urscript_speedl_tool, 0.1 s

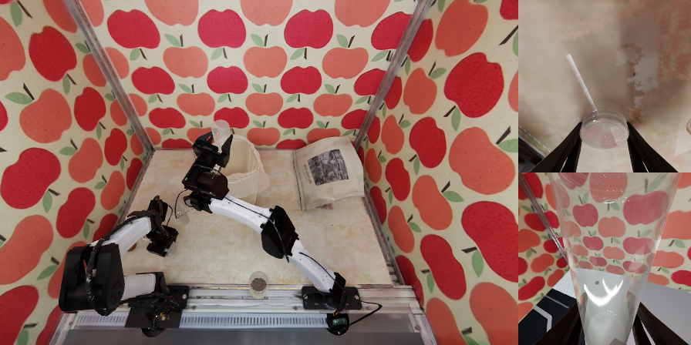R -112 448 525, 39 -21 89, -92 -12 38, 53. L -357 864 321, 0 100 0, 30 0 95, 55. Camera 877, 1 77 64, 100 -1 0

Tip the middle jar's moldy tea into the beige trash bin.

speedl(in_tool([0.002, 0.003, 0.003, 0.00, 0.00, 0.00]), a=5) # right
rq_move(149) # right
speedl(in_tool([0.000, 0.000, 0.000, 0.00, 0.00, 0.00]), a=5) # left
rq_move(139) # left
